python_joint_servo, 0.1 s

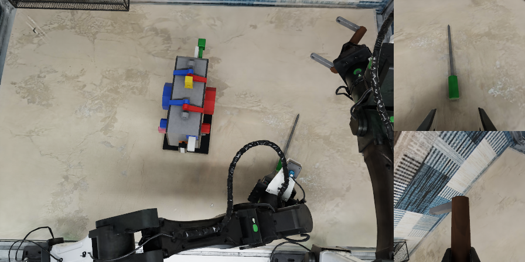R joints -4 81 73 -21 0 48, 445 -327 295, 87 -5 -49, -40 -65 -64, 17. L joints -80 130 93 -13 -40 -37, 208 -218 77, 72 -37 -59, -45 -89 0, 36. Camera 33 -11 1002, 30 0 -95, 3 -100 1
right.servo_j([-0.065, 1.420, 1.280, -0.365, -0.004, 0.835])
right.gripper.move(0.017)
left.servo_j([-1.390, 2.264, 1.622, -0.228, -0.697, -0.647])
left.gripper.move(0.036)

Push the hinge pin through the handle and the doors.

right.servo_j([-0.068, 1.425, 1.280, -0.371, -0.011, 0.834])
right.gripper.move(0.000)
left.servo_j([-1.403, 2.341, 1.615, -0.153, -0.798, -0.691])
